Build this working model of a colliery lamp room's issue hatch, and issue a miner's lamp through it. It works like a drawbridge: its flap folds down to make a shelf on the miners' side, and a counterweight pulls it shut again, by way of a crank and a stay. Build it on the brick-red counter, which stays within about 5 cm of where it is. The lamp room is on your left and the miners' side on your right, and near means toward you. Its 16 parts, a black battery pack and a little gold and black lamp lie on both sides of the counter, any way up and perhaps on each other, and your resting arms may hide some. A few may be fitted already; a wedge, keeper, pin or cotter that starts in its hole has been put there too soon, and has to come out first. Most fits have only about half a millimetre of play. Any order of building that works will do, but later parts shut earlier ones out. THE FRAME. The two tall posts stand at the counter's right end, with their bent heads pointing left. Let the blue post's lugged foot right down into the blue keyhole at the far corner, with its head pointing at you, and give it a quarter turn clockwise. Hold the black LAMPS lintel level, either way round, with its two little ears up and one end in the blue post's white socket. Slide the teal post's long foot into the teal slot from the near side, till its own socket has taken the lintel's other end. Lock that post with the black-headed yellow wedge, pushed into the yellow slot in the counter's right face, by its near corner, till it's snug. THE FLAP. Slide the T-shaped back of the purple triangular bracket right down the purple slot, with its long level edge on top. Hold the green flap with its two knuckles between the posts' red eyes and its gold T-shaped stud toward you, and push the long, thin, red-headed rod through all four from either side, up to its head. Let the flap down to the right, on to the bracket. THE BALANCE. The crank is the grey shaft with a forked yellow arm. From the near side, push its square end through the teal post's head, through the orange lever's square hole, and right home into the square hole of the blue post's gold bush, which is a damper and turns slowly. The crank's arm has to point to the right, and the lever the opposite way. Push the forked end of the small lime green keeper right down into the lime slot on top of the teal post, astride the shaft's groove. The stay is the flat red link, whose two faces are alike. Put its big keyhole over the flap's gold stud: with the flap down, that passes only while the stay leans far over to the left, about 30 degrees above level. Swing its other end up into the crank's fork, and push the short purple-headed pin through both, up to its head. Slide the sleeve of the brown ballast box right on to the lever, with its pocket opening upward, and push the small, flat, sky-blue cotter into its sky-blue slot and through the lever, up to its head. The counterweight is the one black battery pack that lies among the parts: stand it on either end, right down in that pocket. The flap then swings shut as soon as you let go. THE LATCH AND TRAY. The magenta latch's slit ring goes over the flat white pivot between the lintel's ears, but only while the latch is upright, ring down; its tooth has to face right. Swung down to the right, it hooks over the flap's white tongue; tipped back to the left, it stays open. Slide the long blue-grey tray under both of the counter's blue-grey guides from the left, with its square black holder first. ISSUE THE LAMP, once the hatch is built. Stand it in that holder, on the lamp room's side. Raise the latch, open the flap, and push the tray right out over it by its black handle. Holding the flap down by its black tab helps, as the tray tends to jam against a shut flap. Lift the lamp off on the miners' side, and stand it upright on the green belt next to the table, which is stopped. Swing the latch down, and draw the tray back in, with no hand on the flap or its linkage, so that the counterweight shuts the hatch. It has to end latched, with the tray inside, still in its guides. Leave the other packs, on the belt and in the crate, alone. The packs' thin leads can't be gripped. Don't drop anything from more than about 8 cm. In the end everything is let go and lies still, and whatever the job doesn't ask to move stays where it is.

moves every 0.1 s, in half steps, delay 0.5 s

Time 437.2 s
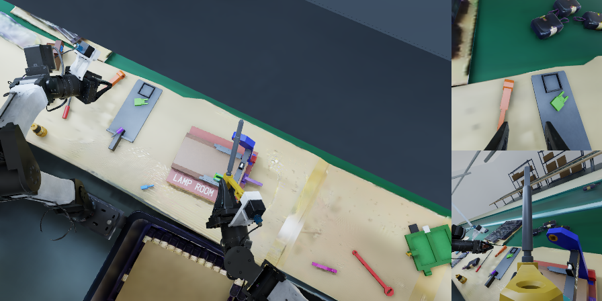C574 R501704290484505599586549512020 L416742371553571546576484437041

R509538436492508542490 L493538504510510502500
R513542431491508545490 L492538502510510502500
R520546426490510547490 L492538502510510502500
R522546422489510550490 L494538501510510502500
R504532416490506561490 L499532498505508502500
